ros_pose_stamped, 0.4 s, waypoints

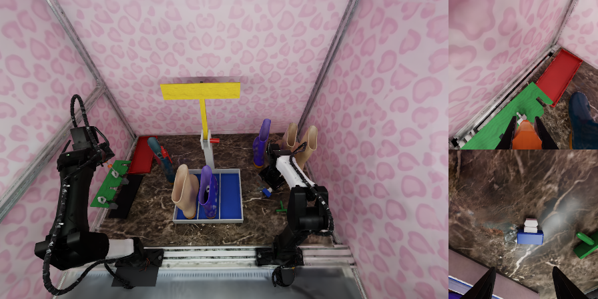R 302 -292 91, 3 3 -100, -79 -61 -5, 67. L 334 452 316, 55 50 -67, 67 -74 0, 20. Camera -112 -82 889, 63 1 -78, -1 -100 -2
right_pose: {position: {x: 0.3020, y: -0.2922, z: 0.0915}, orientation: {x: -0.896, y: 0.442, z: -0.008, w: 0.022}}
right_gripper: {position: 0.0674}
left_pose: {position: {x: 0.3340, y: 0.4521, z: 0.3163}, orientation: {x: -0.853, y: -0.329, z: -0.379, w: 0.144}}
left_gripper: {position: 0.0197}

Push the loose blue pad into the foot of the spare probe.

right_pose: {position: {x: 0.2947, y: -0.2973, z: 0.0910}, orientation: {x: -0.894, y: 0.447, z: 0.005, w: 0.002}}
right_gripper: {position: 0.0688}
left_pose: {position: {x: 0.3338, y: 0.4520, z: 0.3163}, orientation: {x: -0.854, y: -0.327, z: -0.379, w: 0.142}}
left_gripper: {position: 0.0000}
